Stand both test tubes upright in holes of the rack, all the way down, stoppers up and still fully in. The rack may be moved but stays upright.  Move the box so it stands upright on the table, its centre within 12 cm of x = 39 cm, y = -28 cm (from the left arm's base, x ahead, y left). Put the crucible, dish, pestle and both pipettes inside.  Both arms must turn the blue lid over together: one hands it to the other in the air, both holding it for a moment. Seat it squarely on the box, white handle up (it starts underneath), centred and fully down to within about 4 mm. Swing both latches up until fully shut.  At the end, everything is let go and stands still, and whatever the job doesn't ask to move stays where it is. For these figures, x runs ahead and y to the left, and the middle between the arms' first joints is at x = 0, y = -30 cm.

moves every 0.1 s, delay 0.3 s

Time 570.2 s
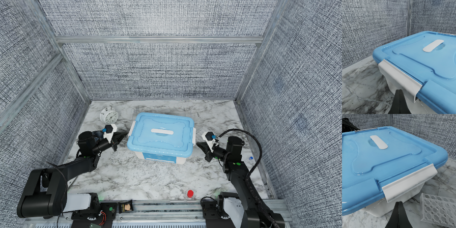C550 R534679351426532560564502577000 L444676366577512562562505422000

R491493503505499499500 L512502496
R485492500506495501500 L520501490499508499500
R479491498506490503500 L526501483499515498500
R478489495507487504500 L531501478499520497500
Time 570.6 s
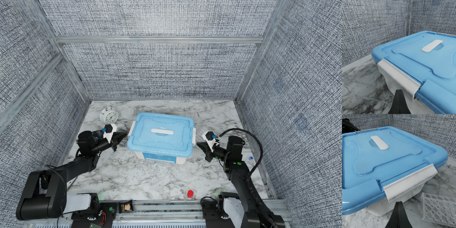C550 R534679350426532559564503577000 L444676366578513562562504421000

R475487492508484505500 L535501475498523497500
R477483490510485505500 L534502474498523497500
R478482490511486505500 L532502473497522497500
R479481489511486505500 L531503471497522497500
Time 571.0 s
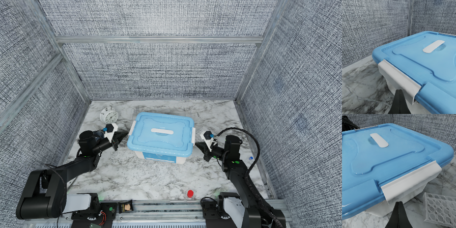C550 R532681351426534558563505577000 L445676367577513563563505422000

R479481489511486505500 L529504471496521497500
R486483491509491503500 L519505478496514498500
R492484494508495501500 L511506484496509498500
R499485495508497500500 L504506487497506499500
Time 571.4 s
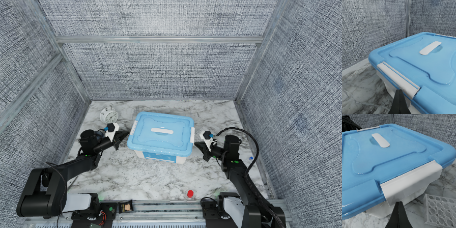C550 R531681352425533558562505578000 L447675367578512561561506421000

R504488496506499499500 L498506490497503499500
R508491498505500499500 L494506492497502500500
R510493500504501498500 L492506493497500500500
R509494502504502498500 L492507495497499500500
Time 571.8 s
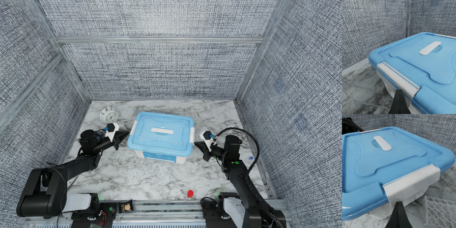C550 R531679351425532558562503578000 L447675367578512561561506421000

R508493501505501498500 L492507496
R508491501505500498500 L492508495497501500500
R509491501505499498500 L491508495497501500500
R509491501505499498500 L491507495497502501500
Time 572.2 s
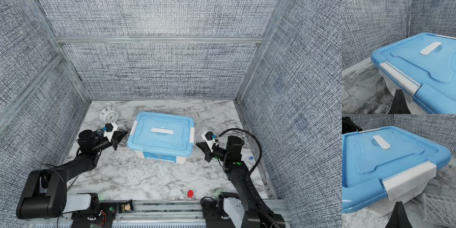C550 R533679350426532559563504577000 L445674367578511561561505421000

R508492500505499499500 L492507495497502501500
R506494500504499499500 L495506495498502501500
R503494500504498499500 L498503496
R501494501504498499500 L500502496
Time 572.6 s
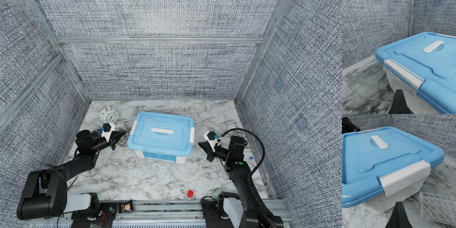C550 R536678350427532560564503577000 L442675367577512562562504422000

R501493502505499499500 L500501497
R501493502505499498500 L500501497
R502493502505499498500 L500501497
R502493502505499498500 L499501497
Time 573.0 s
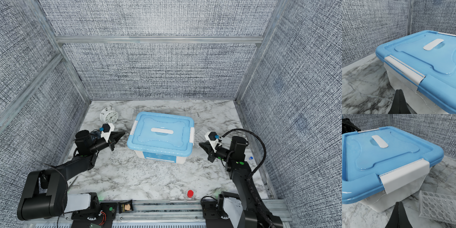C550 R537678350426532559563503577000 L441676367577513562562504422000

R502493502504500499500 L500501497
R502493503504500499500 L500501498
R502493503504500499500 L500500498
R502493503504500499500
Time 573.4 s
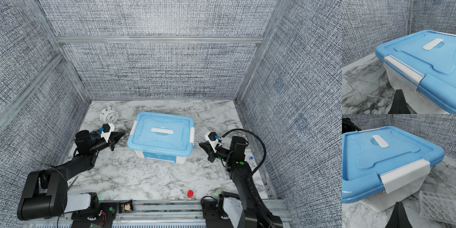C550 R537678350426532559563502578000 L441676366578513562562504421000

R502493503504500499500 L500500498
R502493503504500499500
R501493502504500499500
R501495502504500499500
R500496501503500499500
R500496501503499499500
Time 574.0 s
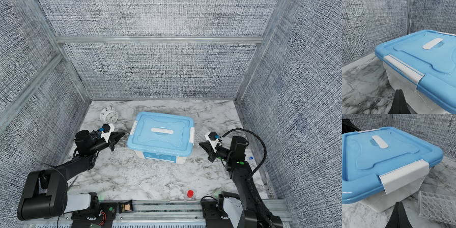C550 R537678350426532560563502577000 L441676366578514561561504421000

R500496501503500499500
R500496501503500499500
R500497501
R500497501
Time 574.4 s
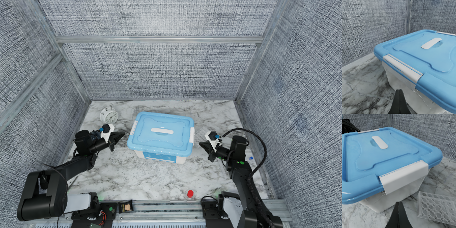C550 R537677350426531560563501578000 L441676366578514561561504421000

R500497501
R500497501
R500497501
R500498501
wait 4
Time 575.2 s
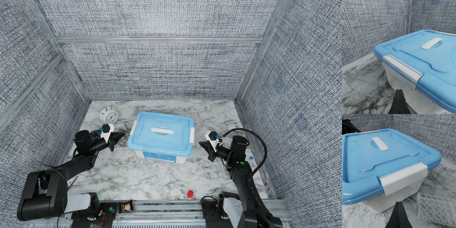C550 R537677350426530560563500578000 L441676366578514561561504421000

hold
R511498498498501499500 L492495502
R522495496496502497500 L485490504
R524499494489504494500 L479480509500499500540
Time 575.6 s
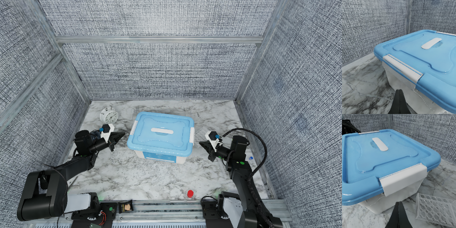C550 R537676350426530560563499578000 L441676366578514561561504421000

R518508490483504493500 L479475511499499500540
R506517487482502496500 L488484507497500500537
R507525486479505494500 L492489505496501500512
R511526487477508492500 L494494504494501499506
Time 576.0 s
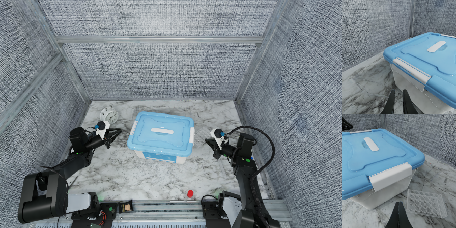C550 R544672352431534564567496574000 L435671369576512563563506423025

R516524489475510490500 L495497503495500499500
R518524489474511489500 L498501501496500499500
R518526487473511488500 L501507498496501499500
R518527485472512488500 L501507498497501499500
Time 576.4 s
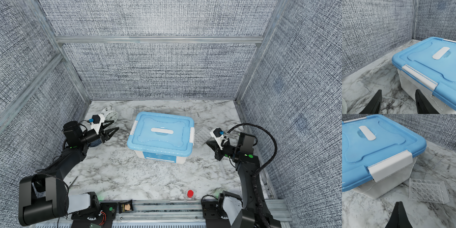C550 R546676350437547561570502571000 L431664372575513564564507424049

R517526484472511488500 L501505498
R517526484472512488500 L501505498
R517525483472512488500 L501505498
R518524483472513488500 L501505498
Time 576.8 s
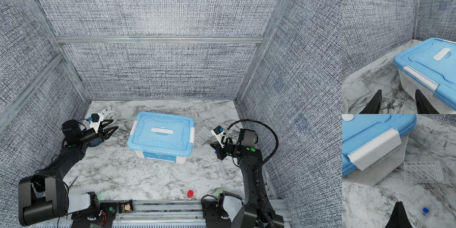C550 R552680349450566556578507562000 L431663372575513564564505424049

R519523482472513488540 L501505498
R519522482472514487540 L501505498
R519522481472514487526 L501505499
R519520481472513487500 L501505499
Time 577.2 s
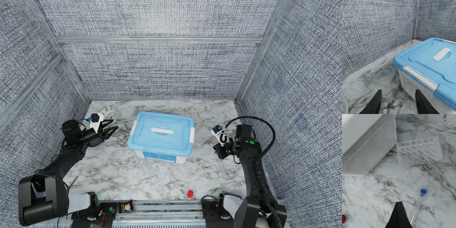C550 R557685348463582544585510552007 L431663372575513564564505423049

R520519480473514487500 L501505499
R520518479473513487500 L501505499
R519518478473513486500 L501505499
R519517478472513486500 L501505499
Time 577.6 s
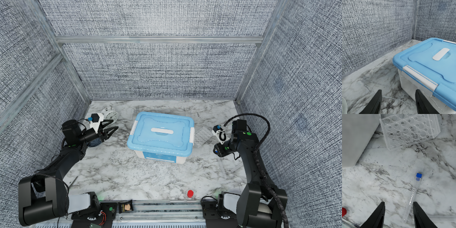C550 R562690346478593528591510540039 L431664372576513564564505423049

R519517477472513486500 L501505499
R519517477472513486500 L501504499
R516522477477511488500 L501504500
R511524478481508491500 L500503500
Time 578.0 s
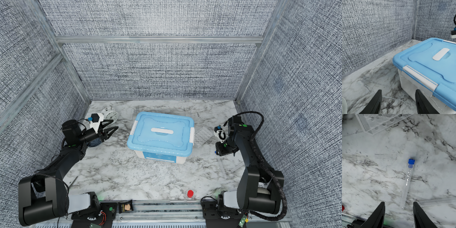C550 R567695345491599509596506528039 L431664372576513564564505423049

R507524479486505493500 L500502500
R505524480487504495500 L501502500
R503522481488503496500 L500503500
R502519483490502497500 L500503500
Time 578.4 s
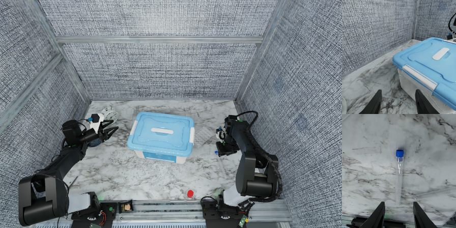C550 R571700344500600495598501518039 L431664372576514564564505423049

R501517483491501498500 L500502500
R501516482492500498500 L500503500
R500517482491500498500 L500503500
R500517482491500498500 L500502500
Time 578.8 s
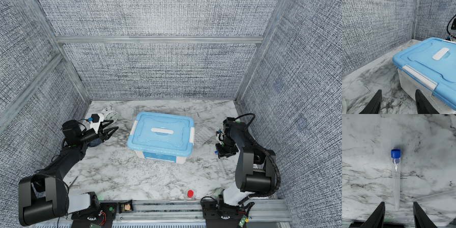C550 R572705344502600492599499516039 L431664372576514564564505423049

R500515482491500498500 L500502500
R500512482491500498500 L500503500
R500509482491500499500 L500503500
R500508481491500499500 L500502500
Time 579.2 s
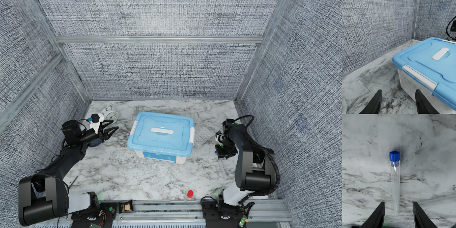C550 R572708344502600492599499516039 L431664372576514564564504423049

R499507480491500499500 L500502500
R499507480491500499500 L500502500
R499507480491500499500 L500502500
R499506480491500499500 L500502500
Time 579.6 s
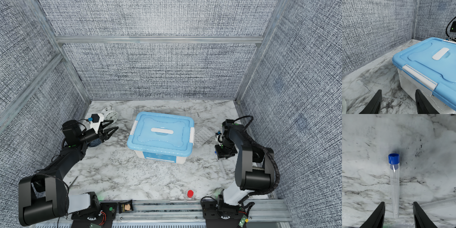C550 R572709344503600492599499516039 L431664372576514564564504423049

R499506480490500499500 L500502500
R499506480490500499500 L500502500
R499506480490500499500
R499506480490500499500
R499506480490500499500
R499505481491500499500
R500503484493500499500
R500501489496501499500
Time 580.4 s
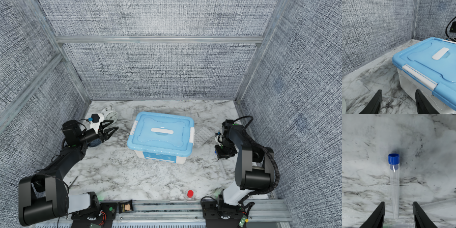C550 R572710344503600491599499516039 L431664372576514564564504423049

R500501493
R500501494
R500500495
R500500496
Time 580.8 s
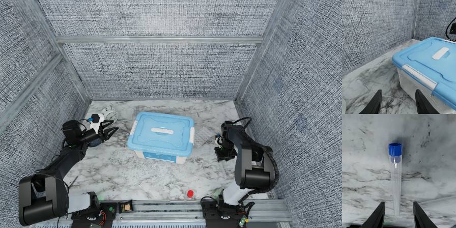C550 R572711341504599486599499516039 L431664372576514564564504423049

R500500496
R500500496
R500500496
R500500496
R500500496
R500499496
R500499498
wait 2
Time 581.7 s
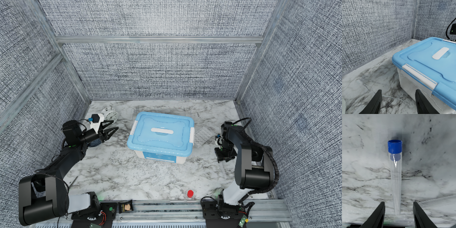C550 R572711340504599485599499515039 L431665372576514564564504423049

hold
R499505500499499501500
R498510500
R497512500
R498513502
R499511505
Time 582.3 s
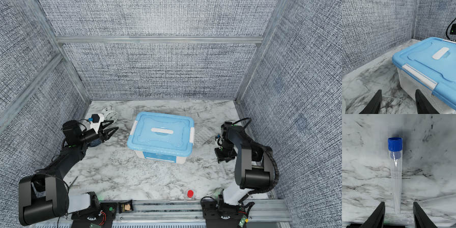C550 R572712339504599484599499515039 L431665372576514564564504423049

R499511507
R499511507
R499512507
R499512506
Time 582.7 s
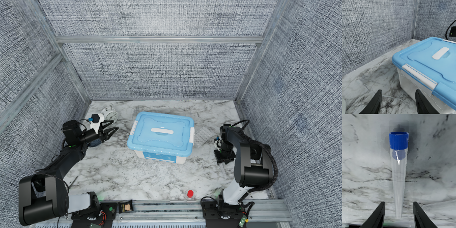C550 R571715338504598481599499516040 L431665372576514564564504423049

R499509506
R499505506
R499503507
R499502506
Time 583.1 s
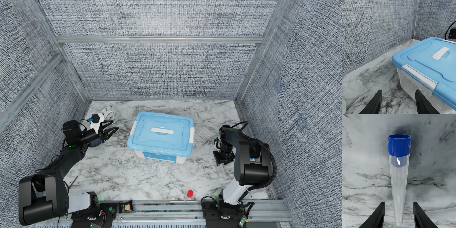C550 R571718338504598481599499516040 L431665372576514564564504423049

R499502505
R499502505
R499502505
R499502505
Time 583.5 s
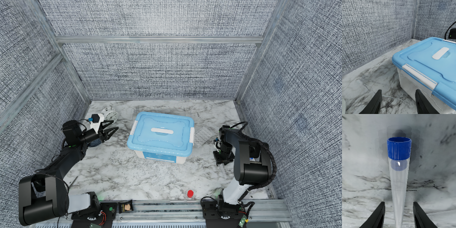C550 R571718338504598482599499516040 L431665372576514564564504423049

R499502505
R499502505
R499502504
R499502503
R500501502
hold
R500500501500500500461
R500500501500500500461
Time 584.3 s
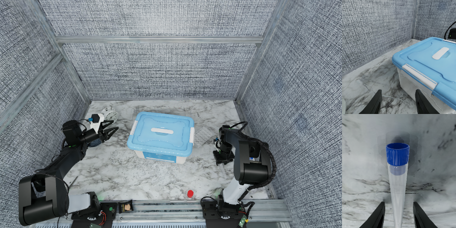C550 R571719339504598483599499516040 L431665372576514564564504423049

R500500501500500500482
R500500501500500500488
R500500501500500500488
R500500501500500500488
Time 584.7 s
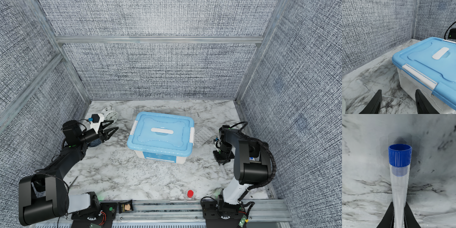C550 R571719339504598483599499516013 L431665372576514564564504423049

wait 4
R500486501
R500472501
R499453502502500501490
R498439502504499502490
R494440505510497505490
R490449507514495508490
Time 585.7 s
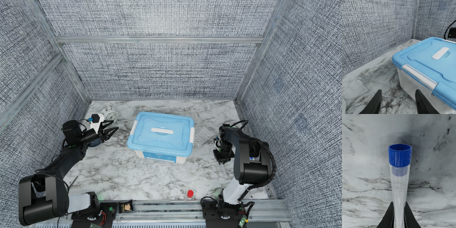C550 R571716340504598483599499516013 L431665372576514564564504423049

R488463509517494510490
R487471514520493511490
R487473521523492511490
R488474525525492511490
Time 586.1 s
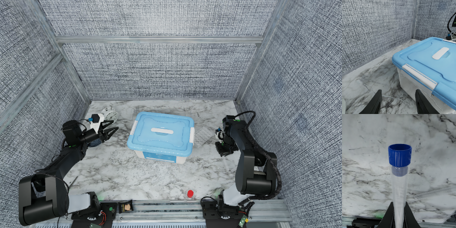C550 R570700344501600495598500518013 L431665372576514564564504423049

R488476527527492511490
R488477528527492511490
R488476529528492511490
R488473532529491511490
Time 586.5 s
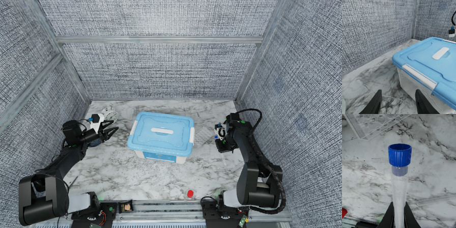C550 R566693349491599513597505524013 L431665372576514564564504423049

R488472532530491511490
R488470533531491511490
R487468533532491511490
R487466534533491511490
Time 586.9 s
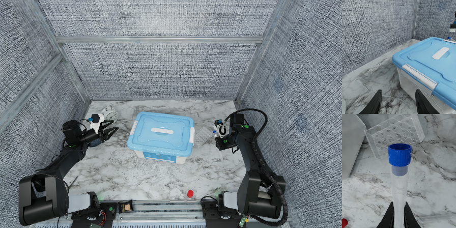C550 R563689354482594529595509530013 L431665372576514564564504423049

R487463535534491511490
R488461535535491510490
R488459535536491510490
R488457534536492510490
